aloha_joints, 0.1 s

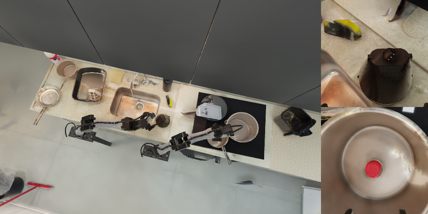R joints -60 119 106 -60 4 16, 223 -723 125, 7 -28 -96, -97 -23 -1, 43. L joints -73 124 97 -13 -23 -17, 231 -234 140, 57 -56 -59, -71 -70 -2, 90. Camera -70 -366 1477, 29 7 -95, 24 -97 0
[-1.280, 2.157, 1.684, -0.227, -0.398, -0.297, 0.97, -1.045, 2.076, 1.842, -1.052, 0.079, 0.283, 0.46]

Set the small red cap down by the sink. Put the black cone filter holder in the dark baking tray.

[-1.299, 2.197, 1.764, -0.263, -0.422, -0.321, 0.98, -1.063, 2.131, 1.848, -1.016, 0.030, 0.234, 0.45]
